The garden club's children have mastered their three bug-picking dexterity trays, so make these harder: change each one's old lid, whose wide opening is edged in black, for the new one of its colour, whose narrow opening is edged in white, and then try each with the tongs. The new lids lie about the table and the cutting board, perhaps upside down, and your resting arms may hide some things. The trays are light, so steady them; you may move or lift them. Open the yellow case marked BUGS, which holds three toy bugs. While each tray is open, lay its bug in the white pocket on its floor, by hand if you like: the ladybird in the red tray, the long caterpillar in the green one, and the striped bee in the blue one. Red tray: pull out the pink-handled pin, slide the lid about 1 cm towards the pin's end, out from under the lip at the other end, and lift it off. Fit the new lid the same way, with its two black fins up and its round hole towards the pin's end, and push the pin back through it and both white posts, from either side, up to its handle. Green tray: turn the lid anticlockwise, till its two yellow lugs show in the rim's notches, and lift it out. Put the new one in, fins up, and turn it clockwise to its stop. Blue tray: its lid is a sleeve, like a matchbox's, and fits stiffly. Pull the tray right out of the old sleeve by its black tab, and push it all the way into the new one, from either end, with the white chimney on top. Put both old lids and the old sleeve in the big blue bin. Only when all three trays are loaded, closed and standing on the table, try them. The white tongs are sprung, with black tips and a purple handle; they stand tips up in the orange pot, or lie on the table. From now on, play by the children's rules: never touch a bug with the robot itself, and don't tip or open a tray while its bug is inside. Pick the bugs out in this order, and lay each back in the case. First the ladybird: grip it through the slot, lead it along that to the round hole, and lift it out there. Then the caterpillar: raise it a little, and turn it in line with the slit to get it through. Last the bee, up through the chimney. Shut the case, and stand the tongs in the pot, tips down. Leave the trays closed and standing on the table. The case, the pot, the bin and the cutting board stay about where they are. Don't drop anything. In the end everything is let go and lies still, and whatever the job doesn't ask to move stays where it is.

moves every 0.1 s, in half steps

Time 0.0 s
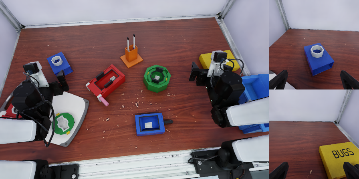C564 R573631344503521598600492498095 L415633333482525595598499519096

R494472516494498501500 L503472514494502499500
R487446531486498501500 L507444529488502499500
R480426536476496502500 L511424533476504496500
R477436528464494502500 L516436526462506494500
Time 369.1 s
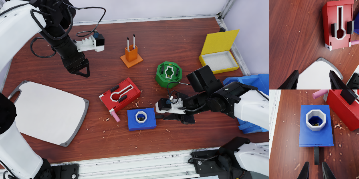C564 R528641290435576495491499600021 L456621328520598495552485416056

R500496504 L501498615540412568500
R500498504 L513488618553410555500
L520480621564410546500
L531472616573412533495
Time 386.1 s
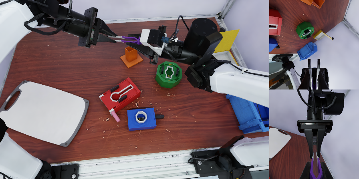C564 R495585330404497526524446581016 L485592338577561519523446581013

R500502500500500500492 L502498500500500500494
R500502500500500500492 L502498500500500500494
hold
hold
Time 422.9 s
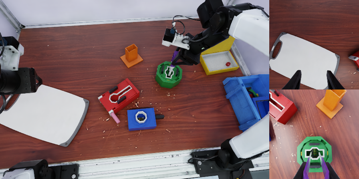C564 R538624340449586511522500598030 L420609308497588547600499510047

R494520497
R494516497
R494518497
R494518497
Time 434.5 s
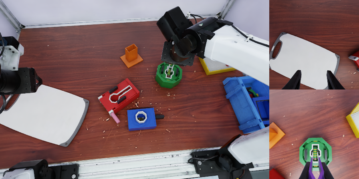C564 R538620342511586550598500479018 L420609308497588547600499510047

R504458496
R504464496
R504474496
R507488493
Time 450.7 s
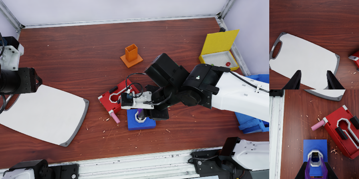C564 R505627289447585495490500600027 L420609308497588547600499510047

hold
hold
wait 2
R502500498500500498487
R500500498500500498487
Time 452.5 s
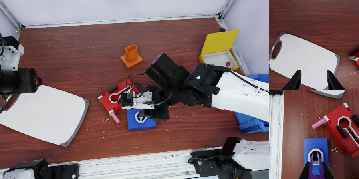C564 R506627288449586495491501600018 L420609308497588547600499510047

R503474506
R499478506
R495482508
R493482509
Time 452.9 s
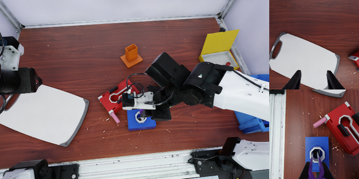C564 R506626288450586494491502600018 L420609308497588547600499510047

R493482509
R493482509
R493484507
R493490505
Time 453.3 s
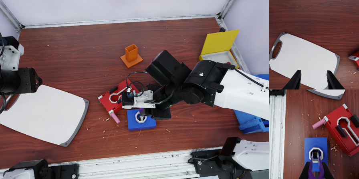C564 R506624288449586495490500600018 L420609308497588547600499510047

R496494504
R498496504
R498496502
hold
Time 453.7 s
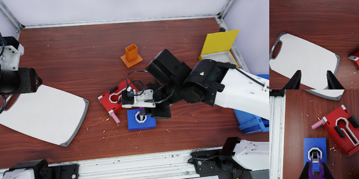C564 R506624289448585495490500600018 L420609308497588547600499510047

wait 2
R496488496
R495478493500498502500
R497468494
R501466494
R505464492
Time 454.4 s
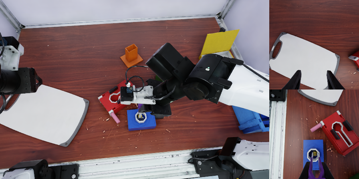C564 R505618290446584497490498600018 L420609308497588547600499510047

R507464491
R507460491496498496500
R507460491496498496500
R507476489496498496500
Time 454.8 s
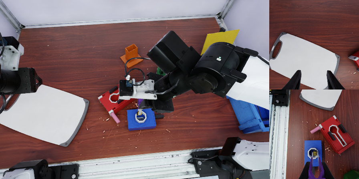C564 R504610290445584497490497599018 L420609308497588547600499510047

R509496489495500493500
R509512489493500491500
R507512491495500493500
R505510492
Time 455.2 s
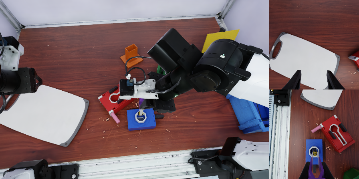C564 R505609289447585496490498599018 L420609308497588547600499510047

R503508494
R501508494
R500508496
R500506498
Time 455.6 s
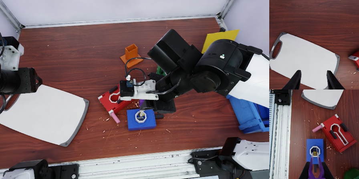C564 R505610289447585495490499599018 L420609308497588547600499510047

R500506500
R500506500
R500506500
R500506500
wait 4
R503488512500506500500
R506474525500512498500
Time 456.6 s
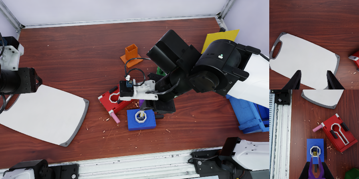C564 R505610288448585495490500600018 L420609308497588547600499510047

R515464556500526498500
R522454583500540498500
R543464615500556496500
R558472630501566492500
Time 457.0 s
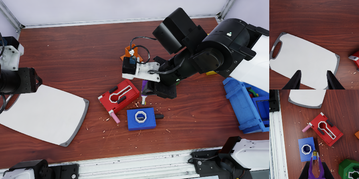C564 R508604301448585504510501599018 L420609308497588547600499510047

R573484636499572492500
R581488637501574492500
R590492629501576494500
R596492626501576494500
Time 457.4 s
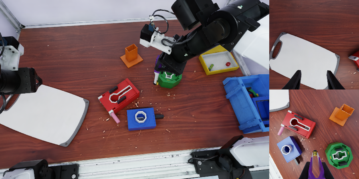C564 R520604322456588520547503588018 L420609308497588547600499510047

R603492621503574494500
R609492619504574496500
R618496612506574497500
R624496609508574497500
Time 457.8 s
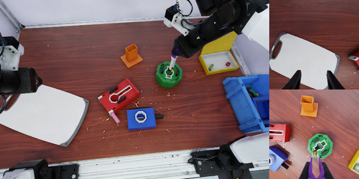C564 R537606338469589533576503564018 L420609308497588547600499510047

R629496601508572497500
R633496598510572497500
R640498588512572497500
R645498581513572495500
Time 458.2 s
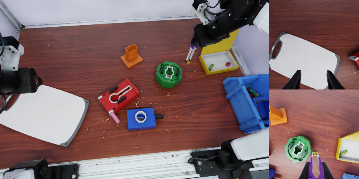C564 R557608351483589542594502533018 L420609308497588547600499510047

R648502571513570495500
R651506563513568495500
R654510553513568495500
R652514545513566495500
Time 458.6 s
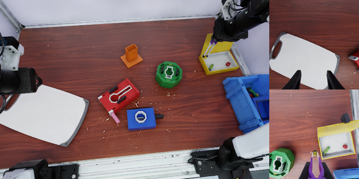C564 R580612359499589546600502499018 L420609308497588547600499510047

R635520533513558495500
R618528522511550493500
R589536513509538493500
R569538511507530493500
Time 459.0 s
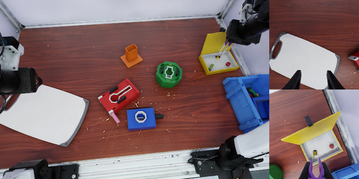C564 R595617361510588547597502476018 L420609308497588547600499510047

R545524510507520493500
R533508511507512493500
R525496511507508493500
R523494508505506492500
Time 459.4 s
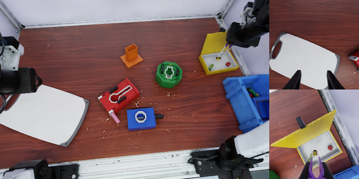C564 R597620362512587548596502472018 L420609308497588547600499510047

R523496506505506494500
R522496504503506494500
R520498504503506494500
R512498503500504496500
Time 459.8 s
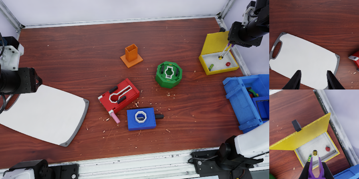C564 R599619362515586549595501470018 L420609308497588547600499510047

R506500503
hold
hold
hold
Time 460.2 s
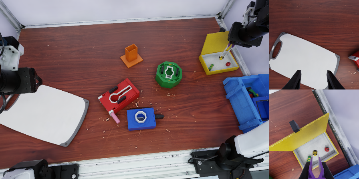C564 R600620362516586548595500469018 L420609308497588547600499510047

hold
hold
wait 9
R500516498
R500528496
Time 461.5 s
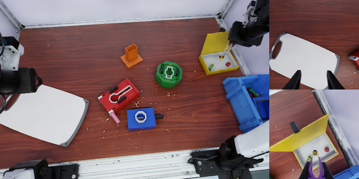C564 R600619363516586548595500469018 L420609308497588547600499510047

R500536496
R499540494
R498536496
R500530500
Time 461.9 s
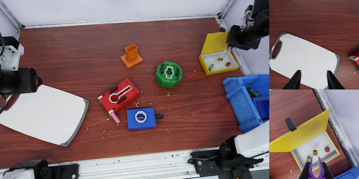C564 R600623362516586548595500469018 L420609308497588547600499510047

R500530500
R498532500
R498532500
R498528498
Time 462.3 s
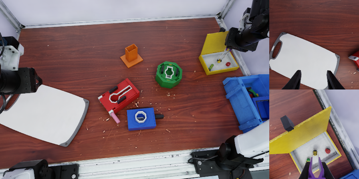C564 R601626362516586548595500468018 L420609308497588547600499510047

R496520498
R496516498
R496514496
R496514496
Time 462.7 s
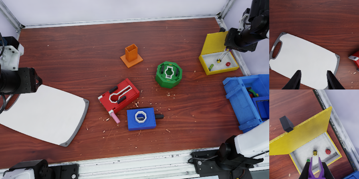C564 R601626363516586549595500468018 L420609308497588547600499510047

R496516496
R496512496
R496506498
hold
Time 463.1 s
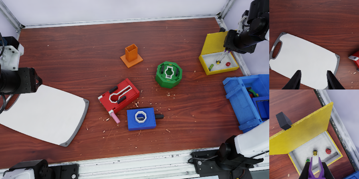C564 R601628362516586548595500468018 L420609308497588547600499510047

R500500500
hold
R500500500500500498514
R502500500500500498508
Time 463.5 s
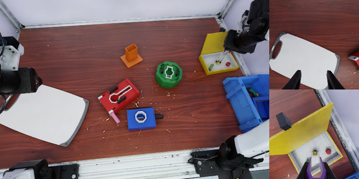C564 R601628362516586548595500468026 L420609308497588547600499510047

hold
hold
hold
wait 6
R496472500
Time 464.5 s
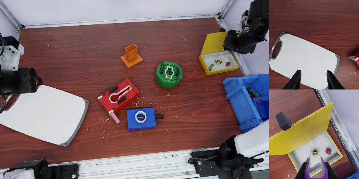C564 R601628362516586548595500468027 L420609308497588547600499510047

R490446499500498500500
R490436495
R491432491
R475442467502496500500
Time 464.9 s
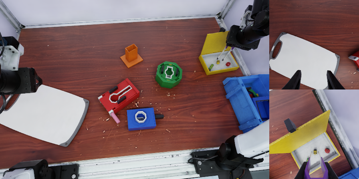C564 R600623362516586548595500469027 L420609308497588547600499510047

R463444450502492500500
R434440451506484499500
R416450454504478498500
R385460469504466498500
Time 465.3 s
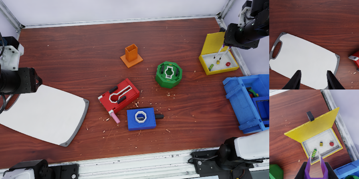C564 R590615357512585552597500478027 L420609308497588547600499510047

R367466479504460498500
R358470488506458499500
R360468492508458499500
R382470496510464501493
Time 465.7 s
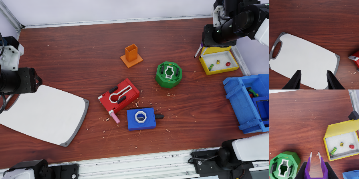C564 R566613355499584555600500501026 L420609308497588547600499510047

R401466502510470501493
R417462508512474501483
R420460512514476503485
R398464514514470503492
